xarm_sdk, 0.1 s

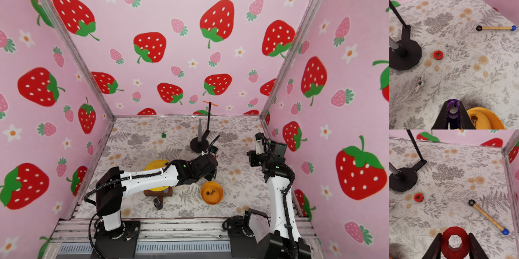R 290 -346 208, 75 8 -66, 10 -99 0, 34. L 246 -134 170, 57 -44 -69, -60 -80 1, 13. Camera -126 -56 898, 64 0 -77, -1 -100 -1
right.set_servo_cartesian([289.8, -346.3, 208.3, 179.8, -48.6, 6.0])
right.set_gripper_position(303)
left.set_servo_cartesian([245.8, -134.1, 170.0, 179.0, -46.0, -36.5])
left.set_gripper_position(120)

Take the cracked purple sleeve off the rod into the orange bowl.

right.set_servo_cartesian([289.8, -346.1, 208.3, 179.9, -48.6, 6.0])
right.set_gripper_position(252)
left.set_servo_cartesian([223.3, -128.0, 159.8, 179.2, -45.3, -32.4])
left.set_gripper_position(77)
